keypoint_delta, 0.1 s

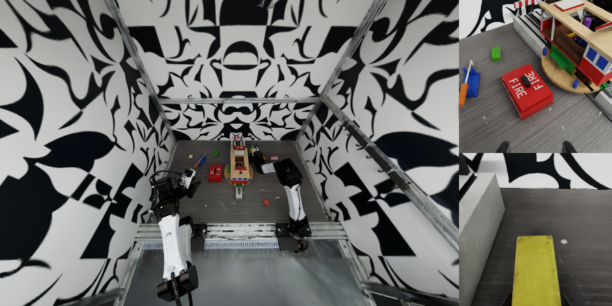R 203 871 683, -9 43 90, 100 0 10, 28. L -180 663 326, 48 46 75, 84 0 -54, 36. Camera 904, 1 78 62, 100 -1 0

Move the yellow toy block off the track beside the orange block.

R501505499532498505477498498 L500500500504500497496500502
